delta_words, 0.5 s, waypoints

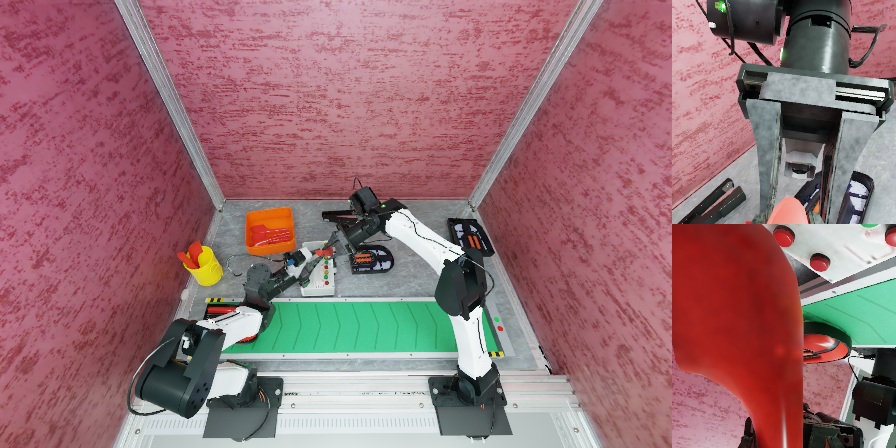R -15 689 457, -77 60 -22, 49 35 -80, 31. L -44 661 432, 78 -6 63, 62 25 -74, 19. Camera 892, 1 77 64, 100 -1 0

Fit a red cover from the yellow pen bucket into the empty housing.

R left 3 down 2 away 4 tipaway 1 cw 1 close 4 L right 0 close 19
